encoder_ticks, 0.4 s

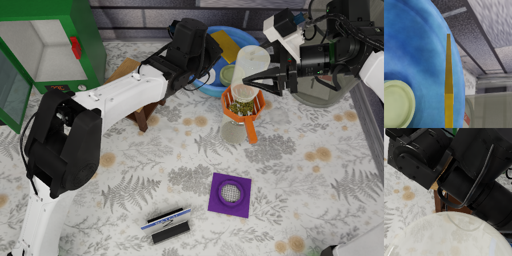R joints 3 98 90 -51 -65 -57, 374 -128 289, 16 92 -36, 98 -17 1, 63. L joints -36 132 108 -1 1 -71, 545 -81 169, 73 -53 -43, 13 -51 85, 4. Camera -3 -2 709, 49 -2 -87, 0 -100 2
2079,3164,3074,1463,1304,1395,63,1644,3552,3278,2041,2063,1244,4

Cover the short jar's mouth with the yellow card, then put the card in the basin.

2079,3172,3095,1454,1304,1394,40,1643,3584,3267,2077,2049,1243,0
